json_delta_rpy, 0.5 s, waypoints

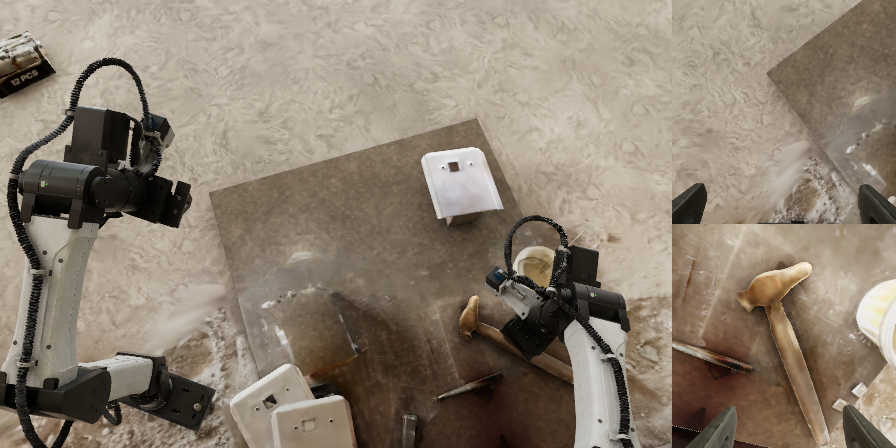R 315 -286 147, 11 6 -99, 88 -47 7, 66. L 272 361 322, 46 0 -89, 0 -100 0, 94. Camera -4 0 1064, 39 10 -91, 32 -95 4

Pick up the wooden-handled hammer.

{"right": {"position": {"x": 8.5, "y": 23.3, "z": -56.7}, "rotation": {"roll": -3.6, "pitch": 7.1, "yaw": 17.2}, "grip": 0.65}}
